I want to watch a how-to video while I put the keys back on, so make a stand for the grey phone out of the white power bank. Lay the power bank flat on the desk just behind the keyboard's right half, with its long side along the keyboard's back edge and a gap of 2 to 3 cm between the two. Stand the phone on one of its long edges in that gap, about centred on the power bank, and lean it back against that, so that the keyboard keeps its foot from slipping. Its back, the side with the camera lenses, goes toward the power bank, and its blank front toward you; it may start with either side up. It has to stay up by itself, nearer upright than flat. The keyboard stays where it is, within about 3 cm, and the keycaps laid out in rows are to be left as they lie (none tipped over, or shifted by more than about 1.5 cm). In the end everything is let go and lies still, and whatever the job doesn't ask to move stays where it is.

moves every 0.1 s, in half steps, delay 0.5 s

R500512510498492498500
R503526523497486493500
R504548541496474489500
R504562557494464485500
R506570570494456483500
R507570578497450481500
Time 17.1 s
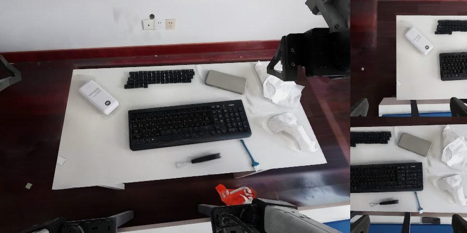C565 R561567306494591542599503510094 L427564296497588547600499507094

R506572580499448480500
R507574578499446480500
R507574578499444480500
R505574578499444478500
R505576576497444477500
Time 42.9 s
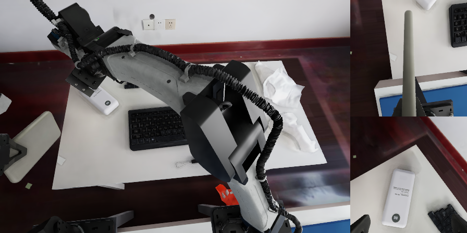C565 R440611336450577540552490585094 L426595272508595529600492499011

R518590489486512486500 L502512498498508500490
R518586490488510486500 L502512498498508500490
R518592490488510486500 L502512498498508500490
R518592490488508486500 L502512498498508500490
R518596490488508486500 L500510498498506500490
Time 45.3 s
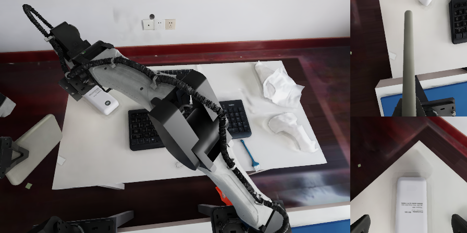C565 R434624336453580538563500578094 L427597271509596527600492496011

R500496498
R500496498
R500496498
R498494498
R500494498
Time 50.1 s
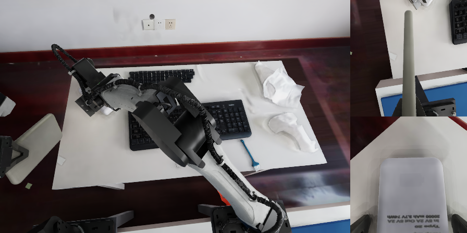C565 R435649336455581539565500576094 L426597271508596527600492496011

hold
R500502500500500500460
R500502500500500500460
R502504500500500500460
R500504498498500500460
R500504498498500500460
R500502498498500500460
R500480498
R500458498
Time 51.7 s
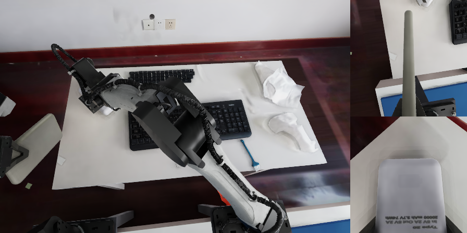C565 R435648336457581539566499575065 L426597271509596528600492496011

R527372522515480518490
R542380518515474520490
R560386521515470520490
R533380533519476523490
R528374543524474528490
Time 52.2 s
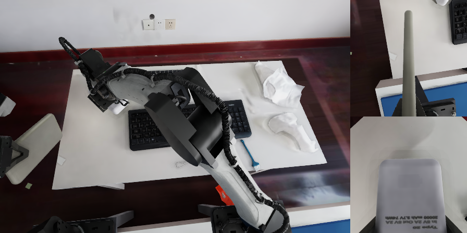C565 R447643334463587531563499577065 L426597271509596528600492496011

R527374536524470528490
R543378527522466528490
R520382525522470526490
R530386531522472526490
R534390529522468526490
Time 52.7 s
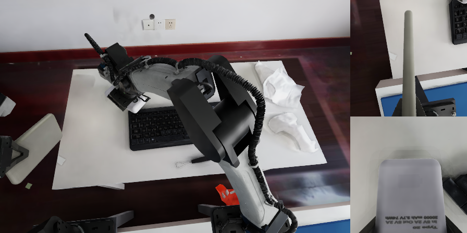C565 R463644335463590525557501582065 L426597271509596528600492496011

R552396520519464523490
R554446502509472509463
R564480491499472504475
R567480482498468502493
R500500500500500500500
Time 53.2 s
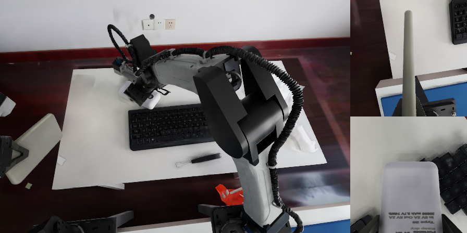C565 R472635339453585524547501588037 L426597271509596528600492496011

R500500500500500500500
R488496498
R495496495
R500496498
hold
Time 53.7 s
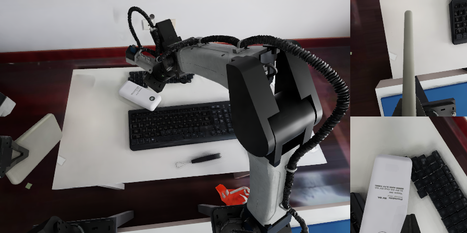C565 R484632343450583523539499592000 L426597271509596528600492496011

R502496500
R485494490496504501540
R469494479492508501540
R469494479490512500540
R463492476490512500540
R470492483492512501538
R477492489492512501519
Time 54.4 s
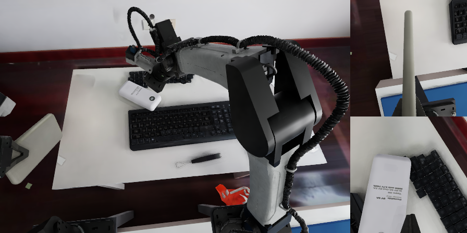C565 R482632342450583524540498592016 L426597271509596528600492496011

R481490493492510501500
R481490493494510499500
R486490496496508499500
R488496496496506499500
R492500499
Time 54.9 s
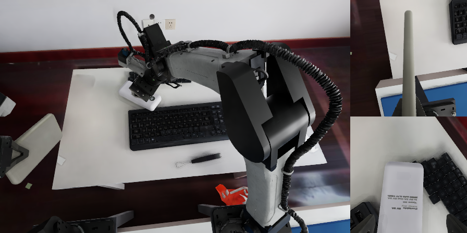C565 R476633338452585523545502589085 L426597271509596528600492496011

R494506499
R494504501
R492500501
R492496501
R494494501
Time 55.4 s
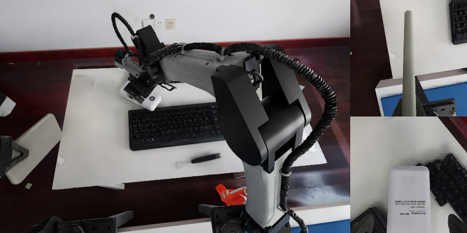C565 R474633337453585523549503587086 L426597271509596528600492496011

R494492501
R493492503
R493494503
R493492503
R493492503
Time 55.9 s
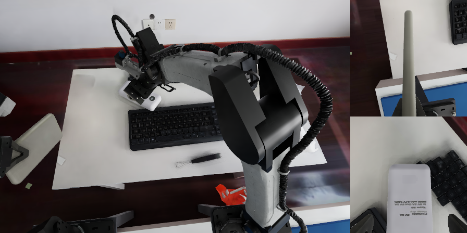C565 R474634336454586523550504587086 L426597271509596528600492496011

R493492503
R493492503
R493492503
R493494503
R494494501
R494494501
R494494501
R495494503
R495494503
R495494503
R495494503
R497494504
R498494502
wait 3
R498514498
R496526497
R496528497
R499534496
R501536494
R503536492
R506538489
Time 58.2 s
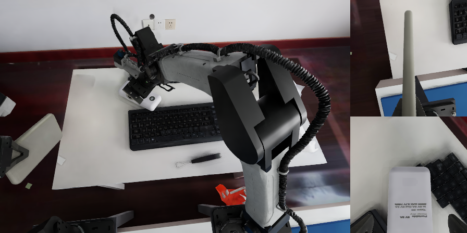C565 R473634337453585523550504587086 L426597271509596528600492496011

R506538487
R506536489
R506534489
R506534489
R506532487
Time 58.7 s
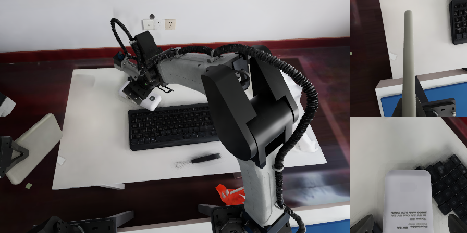C565 R472638338453585524550503587086 L426597271509596528600492496011

R508528487
R508524485
R508522487
R508522485
R508522485
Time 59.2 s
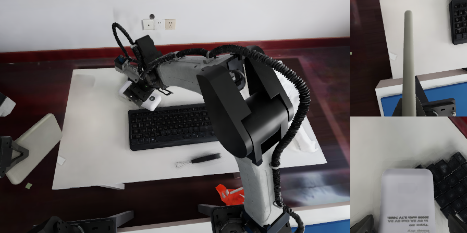C565 R472641338452585524550503587086 L426597271509596528600492496011

R508522485
R508520485
R508520485
R508520485
R508520485
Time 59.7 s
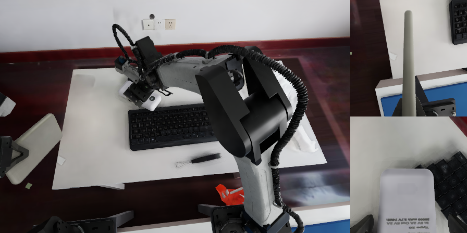C565 R472641338452584524549503587086 L426597271509596528600492496011

R508522485
R506518489
R503510494
R500504498
R502504498
R502504498
R502504498
R502504498
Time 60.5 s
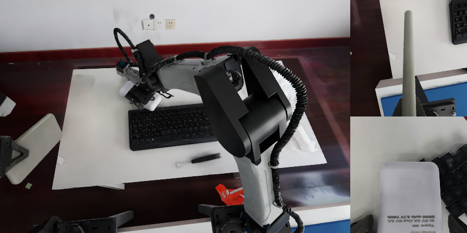C565 R473643337453585523549504587086 L426597271509596528600492496011

R502504498
R502504498
R503504496
R503504496
R502504498
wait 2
R500500500500500498460
R500500500500500498460
R500500500500500498460
R500500500500500498460
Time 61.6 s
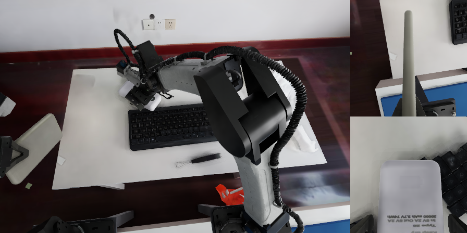C565 R473644336453585523549504587086 L426597271509596528600492496011

R500500500500500498460
R500500500500500500460
R500476500
R500452500
R516418502500496500490
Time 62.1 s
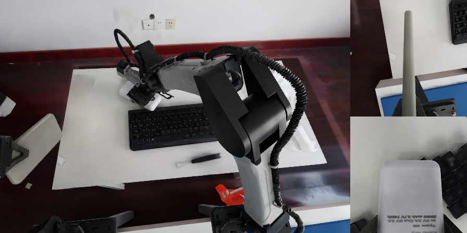C565 R473644336453585523549504587066 L426597271509596528600492496011

R532382505500492500490
R557384509504484503490
R576386517507476507490
R584390531514470512490
R555396526518474517490
R546402519518468517490
R547404513517464519490
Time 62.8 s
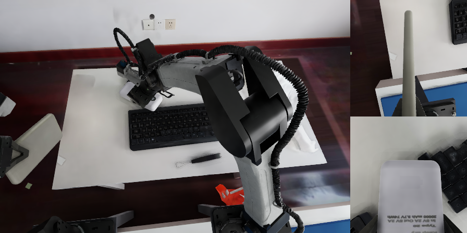C565 R477643334458589517548506587066 L426597271509596528600492496011

R557406511515460520490
R545406513517468521490
R552404520519468521490
R550402520519464521490
R558402519519460521490
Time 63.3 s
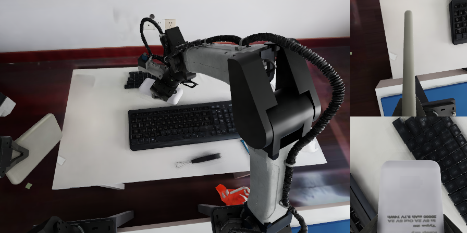C565 R493640338457590511539507592066 L426597271509596528600492496011

R540406518517468521490
R548418515515468520490
R551430508511466518490
R562436505507462519490
R548448503506470517490
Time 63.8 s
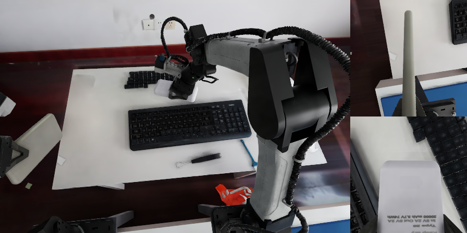C565 R508638340454588505525508596066 L426597271509596528600492496011

R553456498504470517490
R556456490502468516490
R563452495501464518490
R547450495501470518490
R546460489499474518490
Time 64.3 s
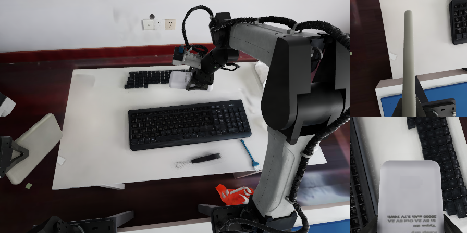C565 R522633346451587504512502599066 L426597271509596528600492496011

R537470479497474518490
R534476479495476519490
R517472478495480518490
R507474479495488518490
R497472479497492518490
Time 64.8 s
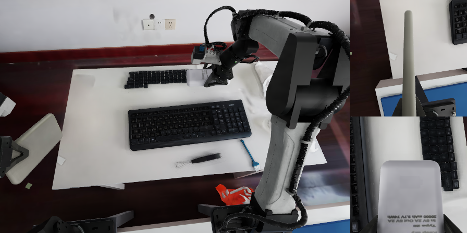C565 R536633349450587499498500600066 L426597271509596528600492496011

R490476482498494516490
R490480482496496516490
R490486482496498516490
R490484482496498516490
R490484484496498516490
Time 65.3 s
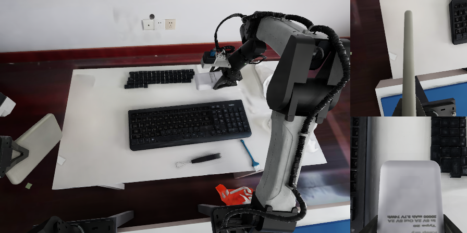C565 R542637349450586494488500599066 L426597271509596528600492496011

R490486484496498516490
R492488485496500516490
R490484484496500516490
R490478484498500516490
R492474487498500516490
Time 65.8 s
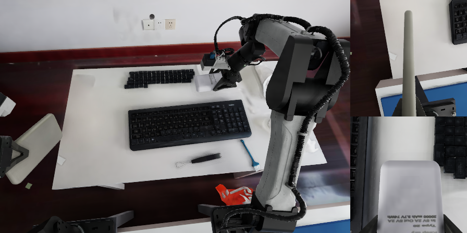C565 R542639348450586493486500599066 L426597271509596528600492496011

R490472486496500516490
R492468487498500516490
R492468487496500516490
R492468487498500516490
R492468487496500516490
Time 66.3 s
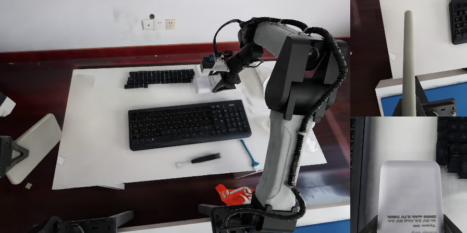C565 R542642348450586492486501599066 L426597271509596528600492496011

R490468486496500516490
R490466486496500516490
R492466487496500516490
R492466487496500516490
R490466486498500516490
R492466487498500516490
R492466487498500516490
R492466487496500516490
R490466484496500516490
R490466486496500516490
R490466484496500516490
R490466486496500516490
R490466486496500516490
R492466485496500516490
R490466484496500516490
R490466486496500516490
R492466487496500516490
R492466487496500516490
R492470485496500516490
R492474485496500516490
R492482485496500516490
R494492485496500516490
R494500483496500516490
R492504483496500516490
R494496485496500516490
R494490489498500516490
R494494489498500514490
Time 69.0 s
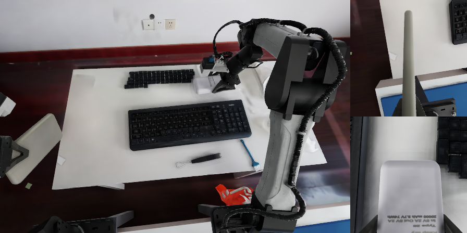C565 R542643348450586493486500599066 L426597271509596528600492496011

R494498487496500514490
R496502485496500514490
R496506485494500511490
R496508483495500509490
R498508484495500509490
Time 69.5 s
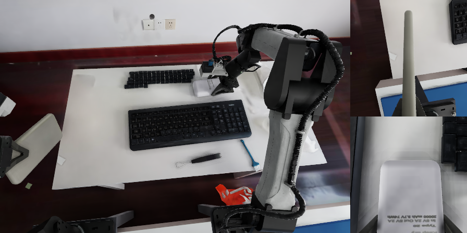C565 R541647348448585493486500599066 L426597271509596528600492496011

R498508484493500507490
R501506482493500505490
R501506482491500505490
R501506482491500505490
R501506482491500503490
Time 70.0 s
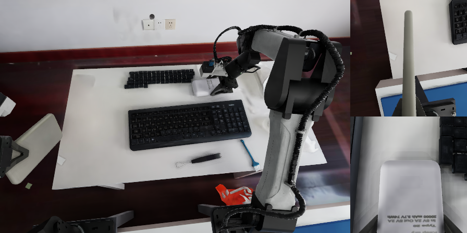C565 R541647348445584494486498599066 L426597271509596528600492496011

R501506482491500503490
R501506482491500503490
R503504482491500503490
R503506482491500503490
R501506482493500503490
R501506482493500503490
R501504482491500503490
R503504482492498501490
R505504482492498501490
R505504482492498501490
R503504482492498501490
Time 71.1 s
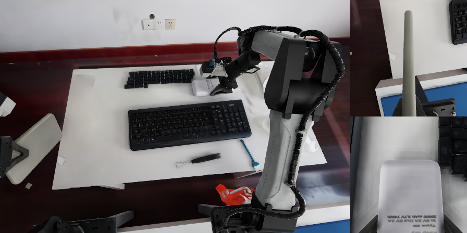C565 R540647348444583495487497599066 L426597271509596528600492496011

R503504482492498501490
R503504482492498501490
R503504482492498501490
R503504482492498501490
R503504482492498501490
R503504482492498501490
R503504482492498501490
R502502484492498501490
R503502482492500501490
R503500480492500501490
R503498478492500501490
R503498478492500501490
R503498478492500501490
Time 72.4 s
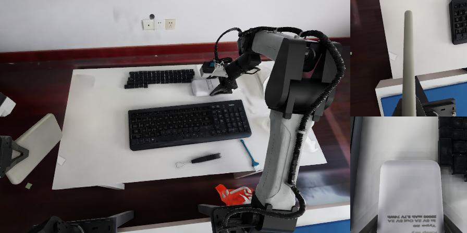C565 R540648348444582495486497599066 L426597271509596528600492496011

R503498478492500501490
R503498478492500501490
R503498480492500501490
R503498480492500501490
R503498480492500501490
R503498480492500501490
R503498480492500501490
R503498480492500501490
R501498480492502501490
R503498482492502501490
R503484480492502501490
R503470480490502500490
R504448476490502500490
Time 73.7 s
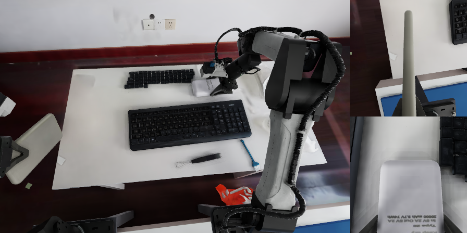C565 R540648348444582494485497599066 L426597271509596528600492496011

R504428476490502500490
R503430480494504499490
R501432490
R500438500508504503490
R499442504510504503490
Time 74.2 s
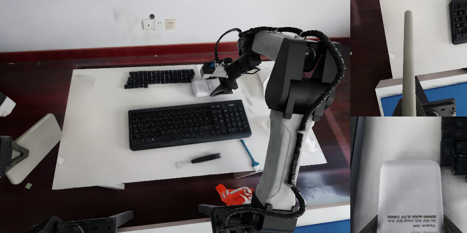C565 R541647347444582492484498599066 L426597271509596528600492496011

R499442508510504503490
R498442514512504504490
R498442516512504504490
R498442516512504504490
R498442516512504504490
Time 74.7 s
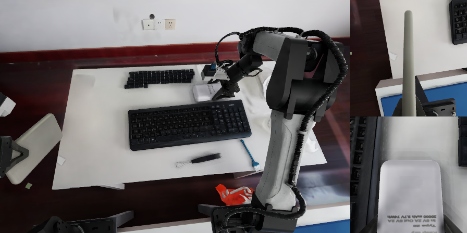C565 R541647342445582486484506599066 L426597271509596528600492496011

R498442516512504504490
R498442516512504504490
R498442516512504504490
R496446516512504504490
R494456511508504503490
R493472507503502505490
R493480505
R493480505
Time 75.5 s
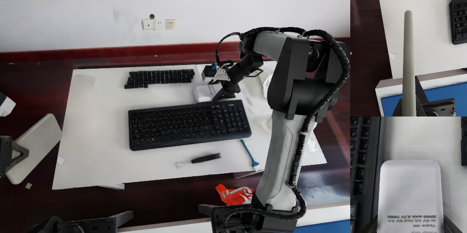C565 R542645342445583487484505599066 L426597271509596528600492496011

R493480507
R493480509503502505490
R493480509503502505490
R493482509503502505490
R493482509503502505490
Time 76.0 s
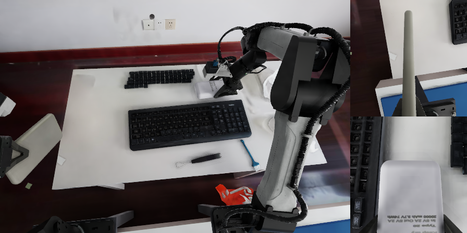C565 R542642343445583489485503599066 L426597271509596528600492496011

R493480509503502505490
R493482509503502505490
R493482509503502505490
R493482509503502505490
R493482509503502505490
R493482509503502505490
R493482509503502505490
R492482515503504505490
R491484519503504505490
R492490523506502503490
R492500523
R491506517
R492512513
R493518509
R493520509
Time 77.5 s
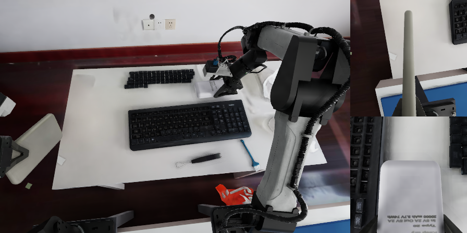C565 R542641344445583490486502599066 L426597271509596528600492496011

R491522509
R491522509
R491522509
R493522509
R493522509
R495522509
R495522509
R495522509
R495522507
R495522507
R497522508
R497520508
R497520508
R497520508
R497520508
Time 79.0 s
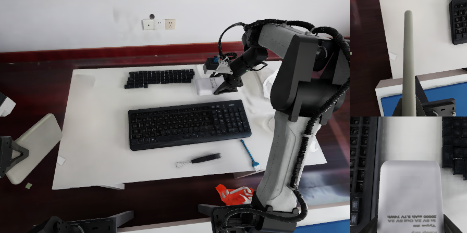C565 R542640345445583491486501599066 L426597271509596528600492496011

R497520508
R497518508
R499510506
R499502506
R499496504
R499498504
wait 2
R498504502
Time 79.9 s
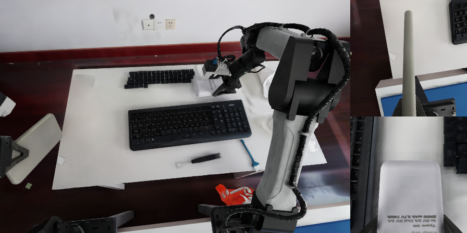C565 R542643345444582491486501599066 L426597271509596528600492496011

R498510502
R500516502
R498522498
R499524496
R499522494
R499524492
R498524490
R498524488
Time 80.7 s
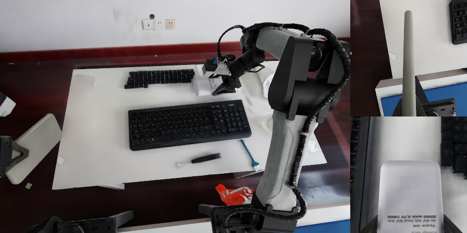C565 R542644346444583493486500599066 L426597271509596528600492496011

R498520486
R498516486494500501490
R498514484494500501490
R498514484494500501490
R498512484494500501490
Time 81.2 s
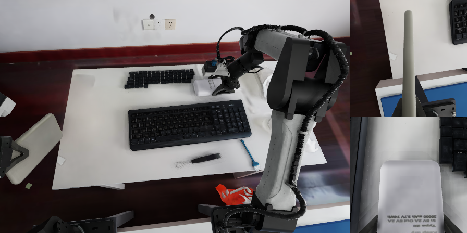C565 R542646348444583494486498599066 L426597271509596528600492496011

R496512483494500501490
R496512483494500501490
R498512484494500501490
R498512484494500501490
R498512484494500501490
R498512484494500501490
R498512484494500501490
R498512486
R498508490
R499506492
R499506492
R499506492
R499506492
